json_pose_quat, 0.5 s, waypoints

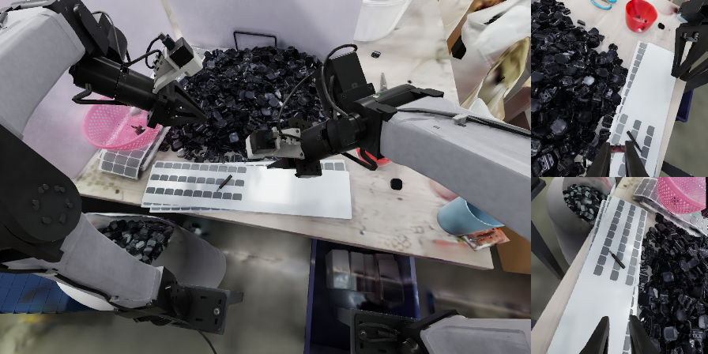R 285 57 149, 0 75 -66, 92 25 29, 20. L 351 209 198, 18 -70 -70, -91 -39 16, 15. Camera 56 5 553, 43 13 -90, 13 -99 -8
{"right": {"position": [0.285, 0.057, 0.149], "rotation": [0.228, -0.507, -0.756, -0.344], "gripper": 0.020}, "left": {"position": [0.351, 0.209, 0.198], "rotation": [0.273, 0.786, -0.480, 0.278], "gripper": 0.015}}

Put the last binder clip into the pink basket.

{"right": {"position": [0.303, 0.132, 0.111], "rotation": [0.043, -0.388, -0.903, -0.181], "gripper": 0.021}, "left": {"position": [0.377, 0.384, 0.177], "rotation": [0.118, 0.950, -0.257, 0.135], "gripper": 0.012}}
